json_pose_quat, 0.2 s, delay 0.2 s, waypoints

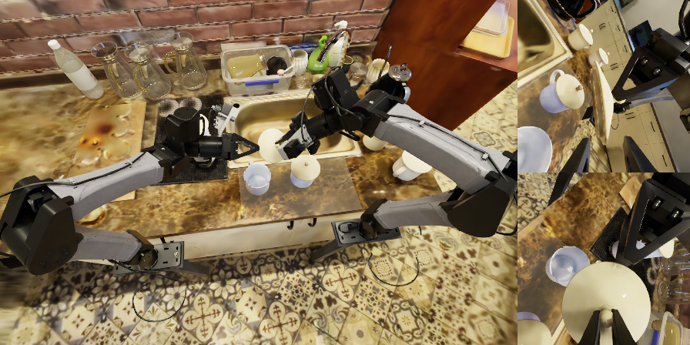R 218 -85 248, 12 75 -66, 66 43 61, 12. L 217 -8 242, -2 -97 -23, -48 -20 85, 33. Camera -119 16 761, 45 -5 -89, -13 -99 -1
{"right": {"position": [0.218, -0.085, 0.248], "rotation": [0.098, -0.349, -0.841, -0.403], "gripper": 0.012}, "left": {"position": [0.217, -0.008, 0.242], "rotation": [0.601, 0.759, -0.201, 0.149], "gripper": 0.033}}

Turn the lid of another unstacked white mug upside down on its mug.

{"right": {"rotation": [0.097, -0.347, -0.842, -0.400], "gripper": 0.000}, "left": {"position": [0.225, -0.019, 0.243], "rotation": [0.597, 0.761, -0.189, 0.169], "gripper": 0.027}}
